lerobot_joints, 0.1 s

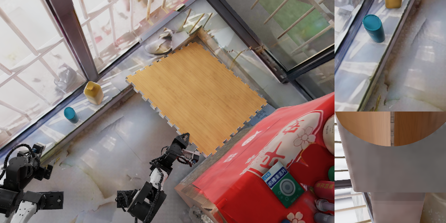R joints -34 86 21 40 9 84, 298 -460 334, 66 -62 -42, -42 16 -89, 12. L joints -15 47 63 -67 6 7, 199 161 500, 57 -26 -78, -41 -91 0, 93. Camera 166 -190 1747, 17 -12 -98, -1 -99 12
{"right_j1.pos": -34.1, "right_j2.pos": 85.6, "right_j3.pos": 20.5, "right_j4.pos": 39.9, "right_j5.pos": 8.6, "right_j6.pos": 83.9, "right_grip.pos": 13, "left_j1.pos": -14.8, "left_j2.pos": 47.1, "left_j3.pos": 62.8, "left_j4.pos": -67.3, "left_j5.pos": 5.9, "left_j6.pos": 7.3, "left_grip.pos": 99}

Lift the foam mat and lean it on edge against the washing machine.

{"right_j1.pos": -32.9, "right_j2.pos": 76.6, "right_j3.pos": 19.2, "right_j4.pos": 37.4, "right_j5.pos": 14.3, "right_j6.pos": 68.4, "right_grip.pos": 0, "left_j1.pos": -14.8, "left_j2.pos": 47.1, "left_j3.pos": 62.8, "left_j4.pos": -67.3, "left_j5.pos": 5.9, "left_j6.pos": 7.3, "left_grip.pos": 100}
